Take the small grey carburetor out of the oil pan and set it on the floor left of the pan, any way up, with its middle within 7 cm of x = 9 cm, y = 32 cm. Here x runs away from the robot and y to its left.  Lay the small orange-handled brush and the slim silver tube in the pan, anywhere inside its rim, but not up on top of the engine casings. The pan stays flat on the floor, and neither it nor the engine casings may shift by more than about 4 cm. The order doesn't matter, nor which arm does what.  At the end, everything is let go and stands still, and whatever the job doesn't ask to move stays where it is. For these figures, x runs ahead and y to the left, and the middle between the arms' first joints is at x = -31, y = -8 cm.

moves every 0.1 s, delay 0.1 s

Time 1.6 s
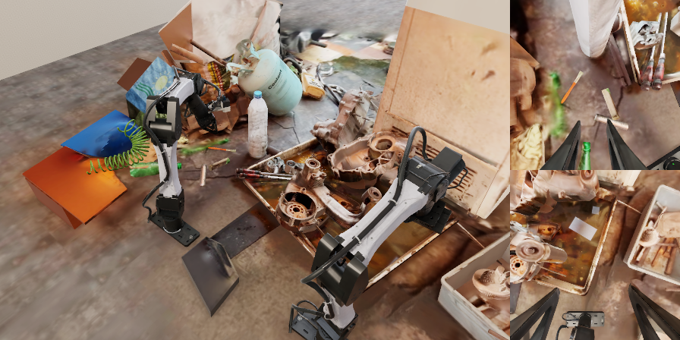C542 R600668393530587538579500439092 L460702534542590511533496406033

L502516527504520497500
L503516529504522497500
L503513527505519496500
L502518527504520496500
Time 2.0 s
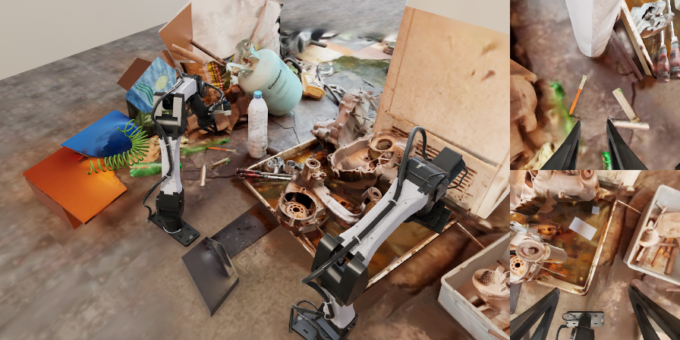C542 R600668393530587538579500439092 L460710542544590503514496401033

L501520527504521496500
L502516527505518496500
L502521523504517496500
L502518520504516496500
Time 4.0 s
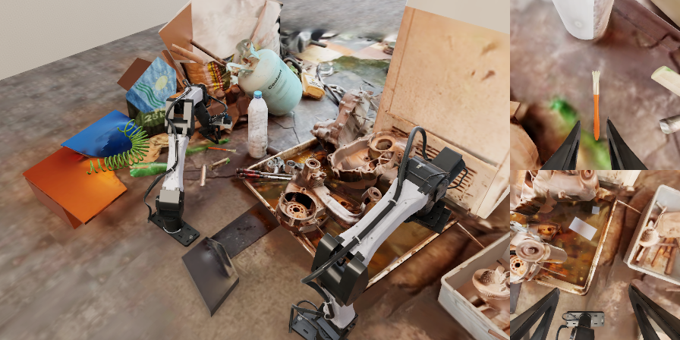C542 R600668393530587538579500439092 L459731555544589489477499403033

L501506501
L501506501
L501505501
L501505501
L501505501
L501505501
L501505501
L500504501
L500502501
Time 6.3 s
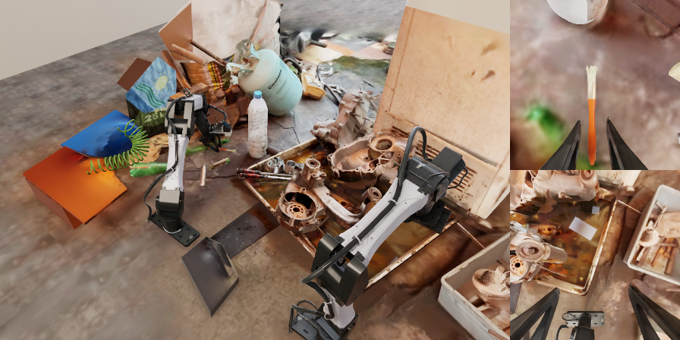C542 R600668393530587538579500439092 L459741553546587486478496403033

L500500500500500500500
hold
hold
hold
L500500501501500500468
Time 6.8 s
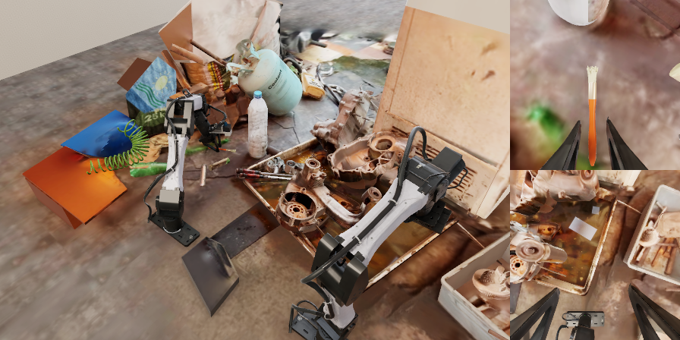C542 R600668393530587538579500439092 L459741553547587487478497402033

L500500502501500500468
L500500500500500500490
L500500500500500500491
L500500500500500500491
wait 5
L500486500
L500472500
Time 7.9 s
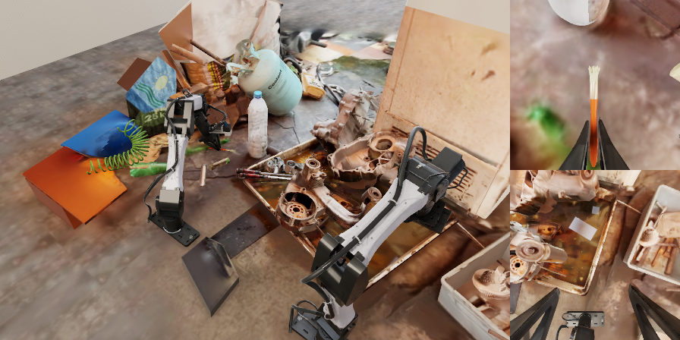C542 R600668393530587538579500439092 L459741553547587487478497402011

L501449501501498500491
L502432505504497500491
L508429492506492500491
L514429480508488500491
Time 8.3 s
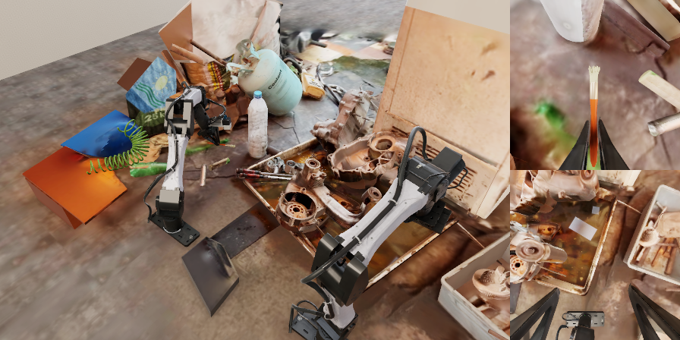C542 R600668393530587538579500439092 L459730551547587483479492402011

L518443465505486500491
L523458460504487500491
L525475456501488500491
L518485466498490500491
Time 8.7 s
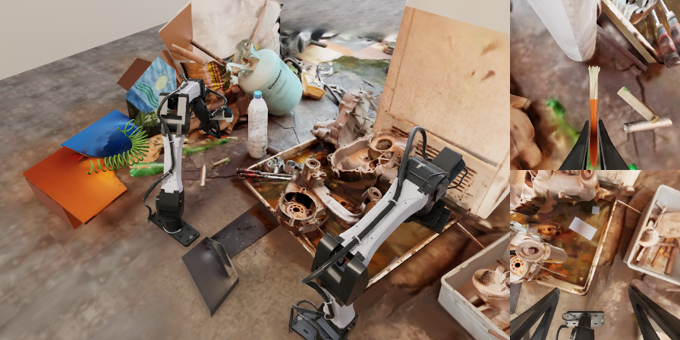C542 R600668393530587538579500439092 L463717542548587494490499400011

L519486469499490500491
L522486470501489500491
L528485462501488500491
L521484471501490501491
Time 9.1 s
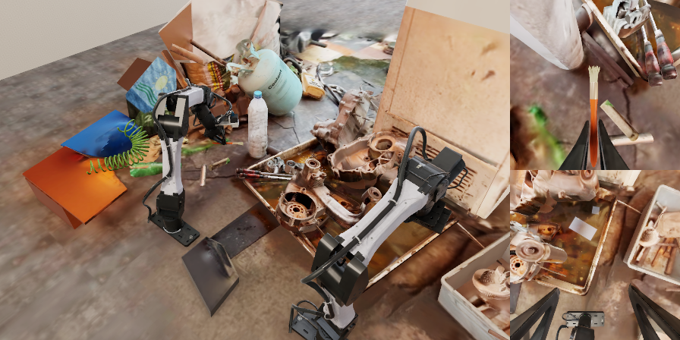C542 R600668393530587538579500439092 L470717531549587496499497400011

L524486478501489501491
L529490484501488501491
L537491481500487502491
L527489484500489502491
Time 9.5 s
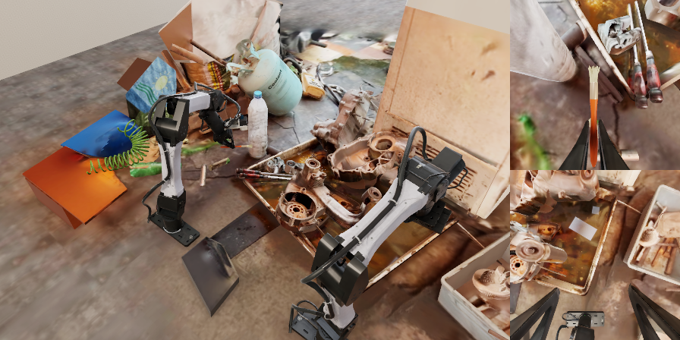C542 R600668393530587538579500439092 L480716525549587500506497400011

L527488491501487501491
L530489496502486501491
L538489496502486501491
L528490496501488501491
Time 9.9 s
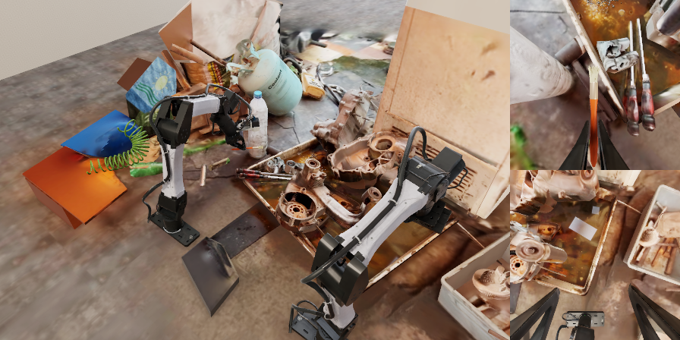C542 R600668393530587538579500439092 L491715522548587504514497401011

L529490503501487501491
L533490510502487501491
L543490513503487501491
L533491511503489501491
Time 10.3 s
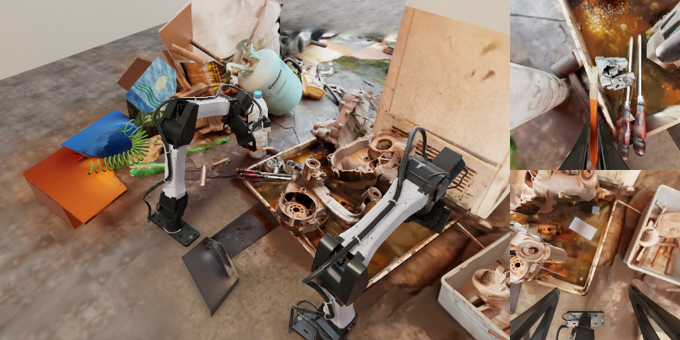C542 R600668393530587538579500439092 L502716520547588507522496403011

L533490513503487500491
L536488516504487500491
L544487517504486500491
L534489512504489500491
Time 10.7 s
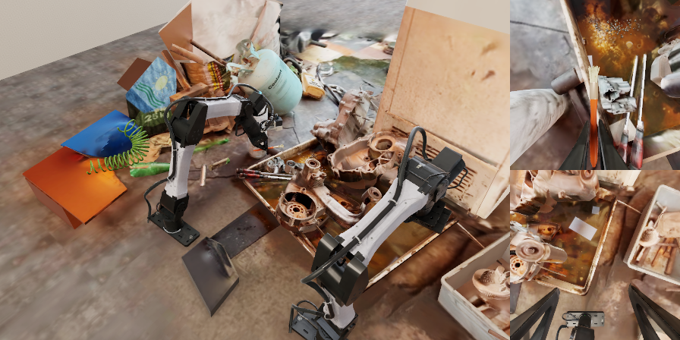C542 R600668393530587538579500439092 L513716523545589511530496405011

L533490512503488500491
L535490514504487500491
L543490515504486500491
L532491509503489500491
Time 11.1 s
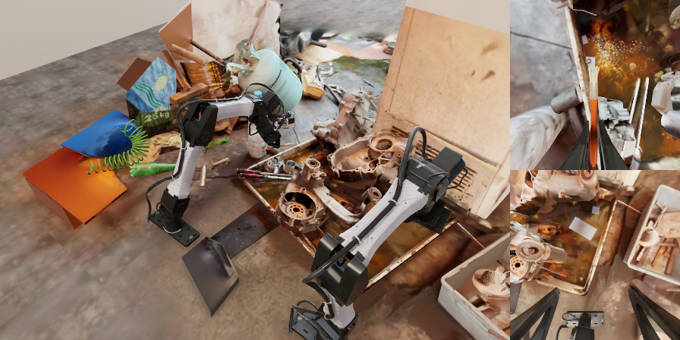C542 R600668393530587538579500439092 L525716526544589515538497408011

L530498510503488500491
L530504513503487500491
L536510514504487500491
L527507508503489501491
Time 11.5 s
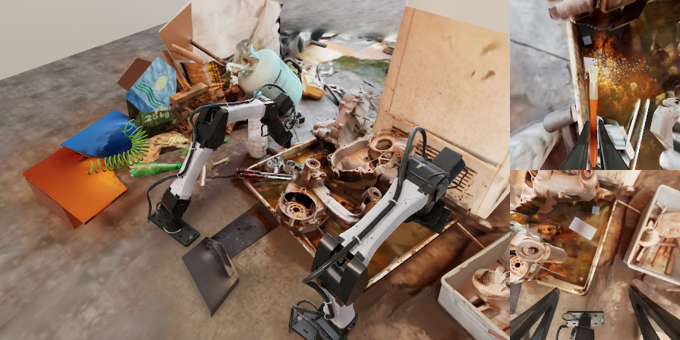C542 R600668393530587538579500439092 L536719529542589519546497411011

L519513507503491500491
L513513508504492499491
L512516509505493499491
L508521504503494501491
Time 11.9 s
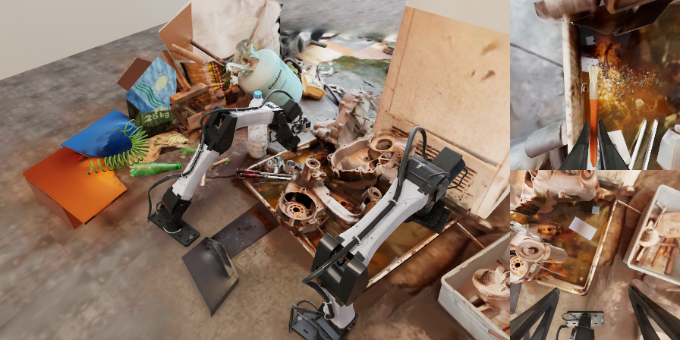C542 R600668393530587538579500439092 L542726531542588522551497414011

L504520500502495503491
L502519498501496503491
L502516499502497502491
L501514500502498502491
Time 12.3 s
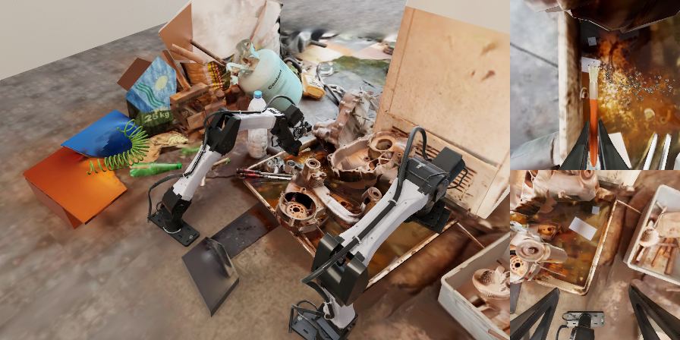C542 R600668393530587538579500439092 L544732532541588524553498416011

L500513499501498502491
L500512499501498502491
L501511499502498502491
L501511499502498502491
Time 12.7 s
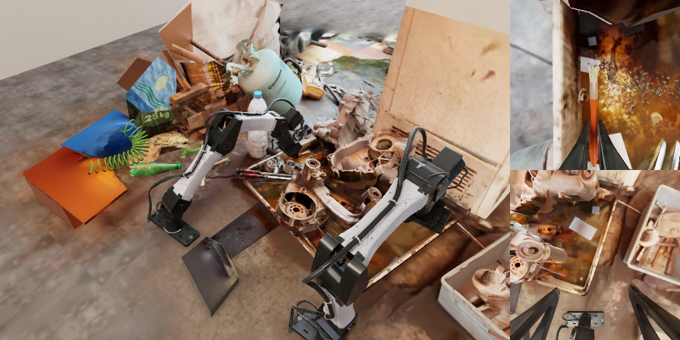C542 R600668393530587538579500439092 L544735532541588524554498416011

L501511498502498502491
L500509498501498502491
L500506498501498502491
L500503498502498502491
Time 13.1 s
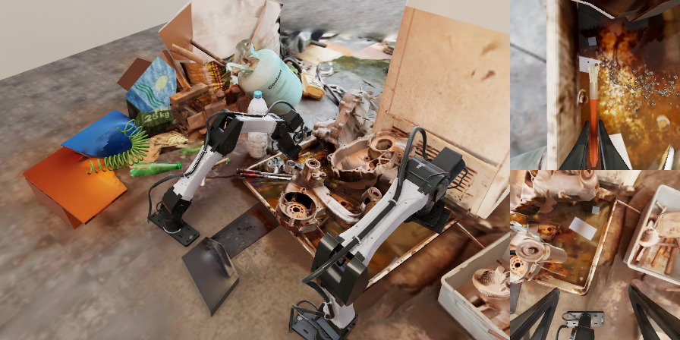C542 R600668393530587538579500439092 L544738532541588524554498416011

L500502498502498502491
L500503498502498502491
L500502498502498502491
L500502498502498502491
L500503498502498502491
L500502498502498502491
L500502498502498502491
L500502498501498502491
L500502498502498502491
L500502498502498502491
L500502498502498502491
L500502498501498502491
L500502498501498502491
L500502498501498502491
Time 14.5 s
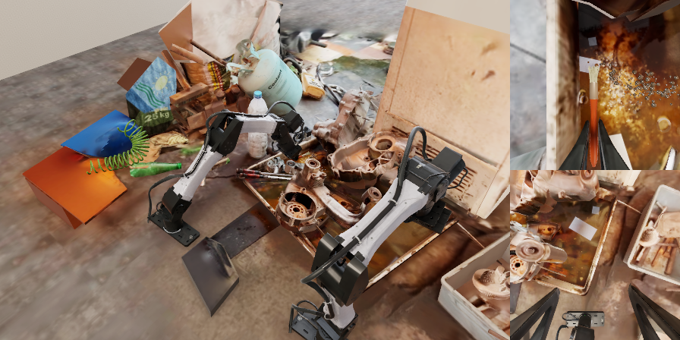C542 R600668393530587538579500439092 L544738533541588524554498416011

L500502498501498502491
L500502498
L500502498
L500502498
L500502498
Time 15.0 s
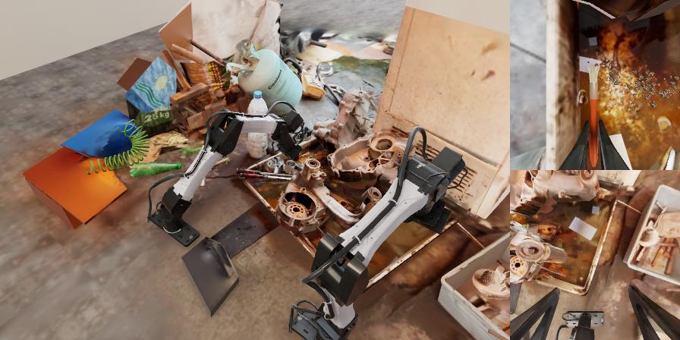C542 R600668393530587538579500439092 L544738532541588525554498416011

L499502499
L499502499
L499502499
L499502499
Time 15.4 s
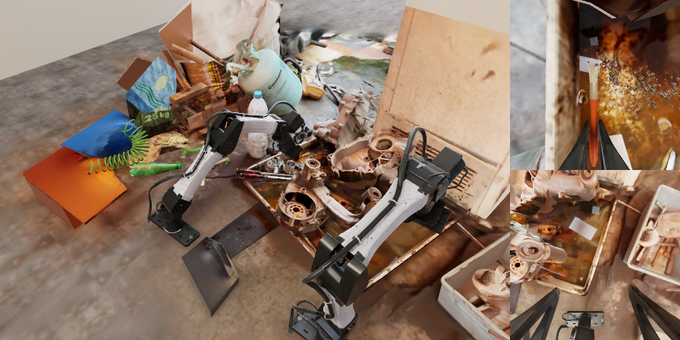C542 R600668393530587538579500439092 L544738532540588526555499416011

L499502499500500501515
L499502499500500501515
L499502499500500501511
hold
hold
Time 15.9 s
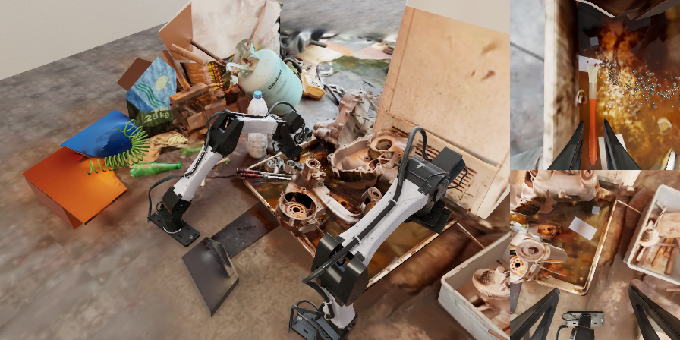C542 R600668393530587538579500439092 L545738532540588526555500416024

hold
L498488499
L497476498
L497459499500495499500
L499444501502491497500
L504436505504484494500
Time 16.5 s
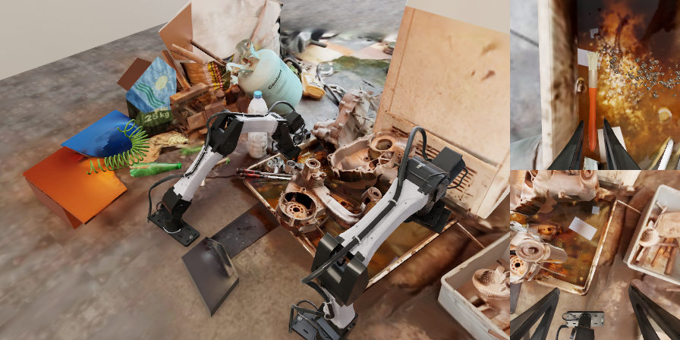C542 R600668393530587538579500439092 L541738529533592522557499418024

L509430508506479491500
L508430507506475490500
L505433506505473490500
L502436504506472488500
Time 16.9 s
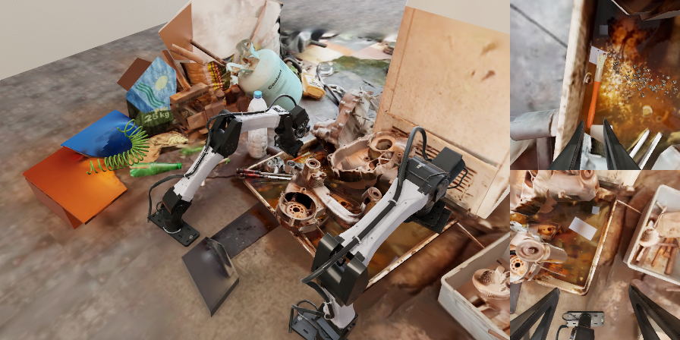C542 R600668393530587538579500439092 L540729528526593526571500430024

L501438503507472487500
L496443497506472488500
L493442493505471488500
L490446490505471489500
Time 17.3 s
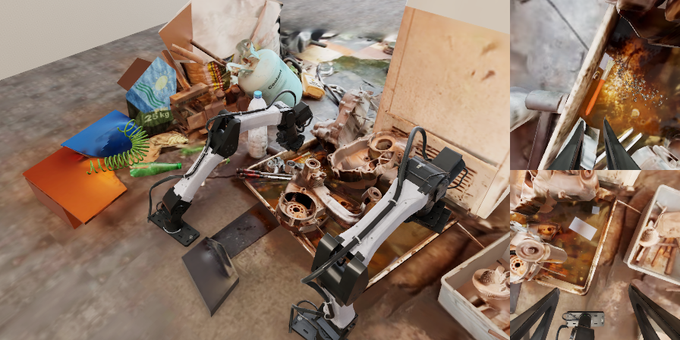C542 R600668393530587538579500439092 L539722526520592534587499450024

L487454487503471490500
L483462487502471492500
L480469487501470494500
L478472490501470495500
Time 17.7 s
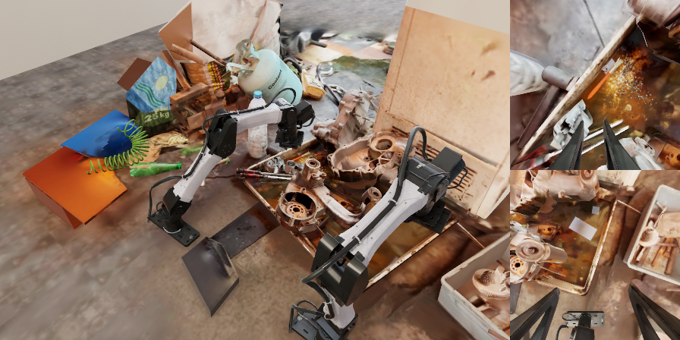C542 R600668393530587538579500439092 L535716521512592537597498475024

L477472492502470495500
L478470496503471493500
L478468499504471492500
L477470501504472492500
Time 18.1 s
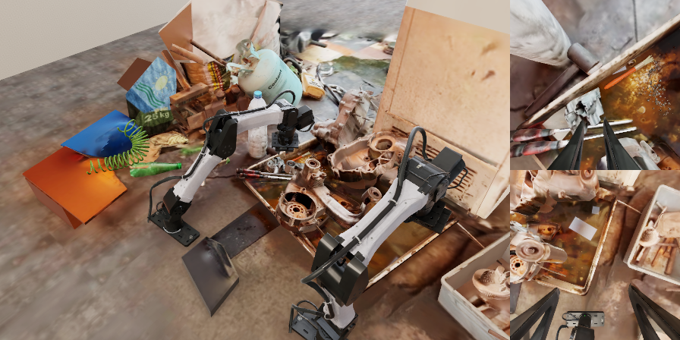C542 R600668393530587538579500439092 L527717516497594535600502503024

L478472502505474492500
L481475503505479492500
L485481503505484494500
L488484504504489494500
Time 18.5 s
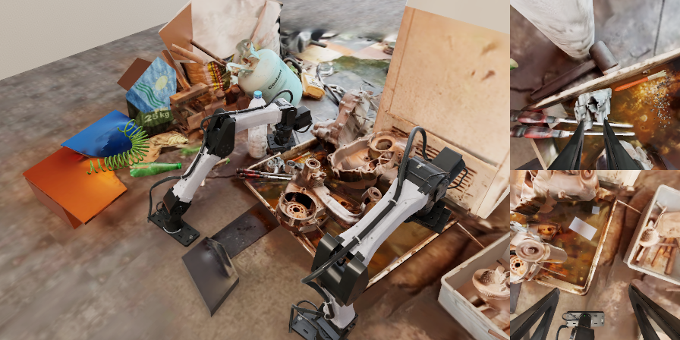C542 R600668393530587538579500439092 L522716515491593534597501525024

L491485505504492495500
L492484505504494495500
L494483507505494494500
L493484507505495494500
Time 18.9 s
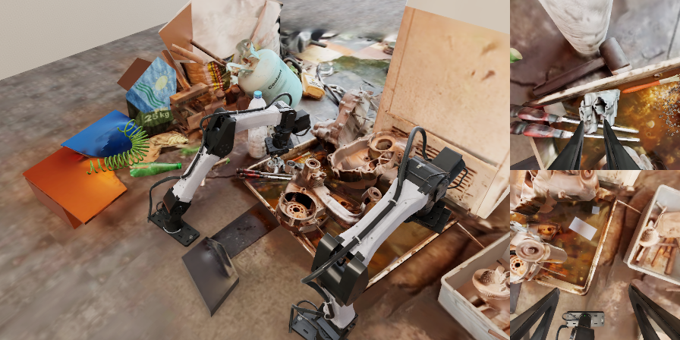C542 R600668393530587538579500439092 L519719513487594533595502531024

L494482507505495494500
L494479508505496494500
L496476509505497494500
L496475509505497494500
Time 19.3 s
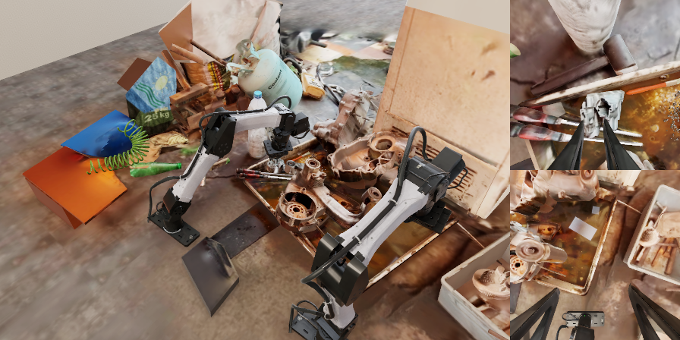C542 R600668393530587538579500439092 L518721513487594532594502533024

L497475509505498494500
L497475509505498495500
L497476508505498495500
L497476509505498495500
L497476508505498495500
L497476508505498495500
L497476508505498495500
L497476508504498495500
L497476508504498495500
L497478508504498495500
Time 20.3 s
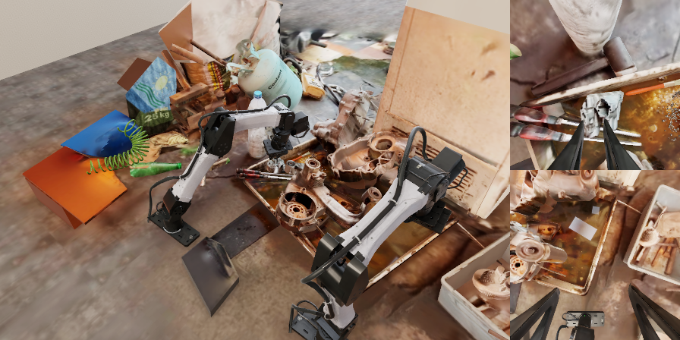C542 R600668393530587538579500439092 L518720514487593533594501534024

L499481507504498495500
L498482506503499496500
L498483506503499496500
L498483506503499496500
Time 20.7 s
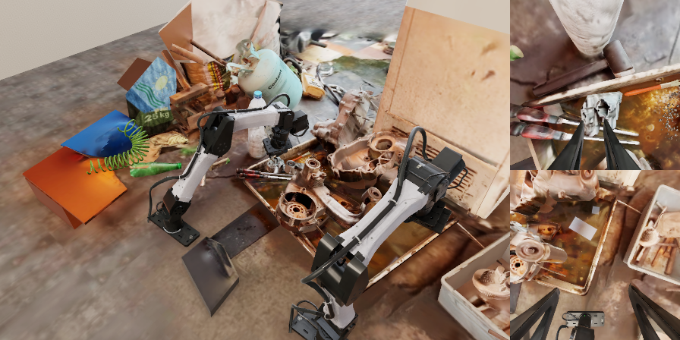C542 R600668393530587538579500439092 L518719514488593534594500534024

L498483505503499496500
L499483505503499496500
L498484505503499496500
L498485505503499496500
L499485505503499497500
L498485505503499497500
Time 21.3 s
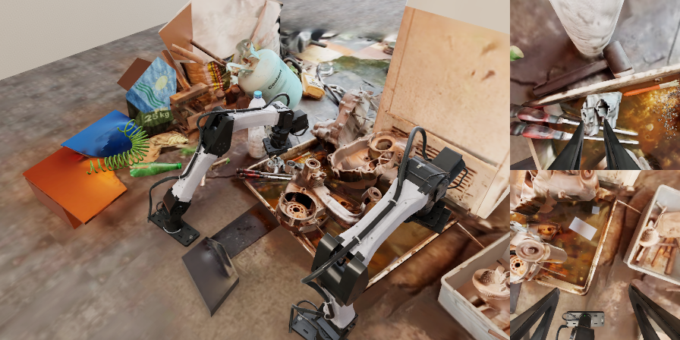C542 R600668393530587538579500439092 L518719514488593534594499534024

L499485505503499497500
L499485505503499497500
L501486506503499497540
L503487508503499497540
L504491508503499496539
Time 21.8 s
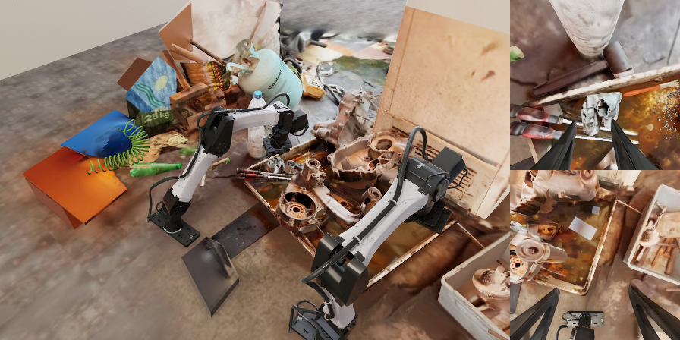C542 R600668393530588538579500439092 L518718514488593534594499534054

L505495508503499496521
L504504507502500496510
L502511506501501496500
L499517504
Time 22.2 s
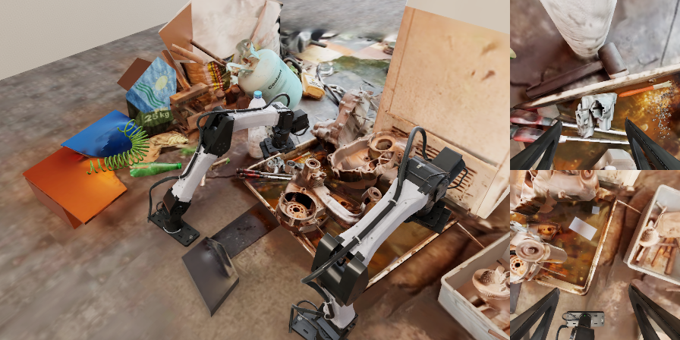C542 R600668393530588538579500439092 L520720515491593536594496534084

L498513503
L499508503
L499506503
L499504503
